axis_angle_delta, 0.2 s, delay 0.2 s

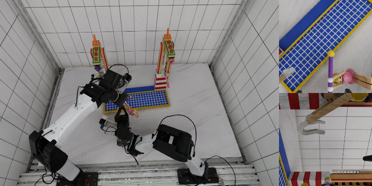R 320 75 163, 100 4 4, -4 1 100, 6. L 350 67 227, 45 -32 -83, -64 -76 -5, 43. Camera -99 -2 933, 55 -2 -83, -4 -100 0

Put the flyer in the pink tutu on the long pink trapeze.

right position: 0.1 0.2 0.2; rotation: 0.29 -0.20 0.93 1.0; gripper: 0.0
left position: -0.1 0.0 -1.1; rotation: 0.33 0.92 -0.24 1.6; gripper: 4.2
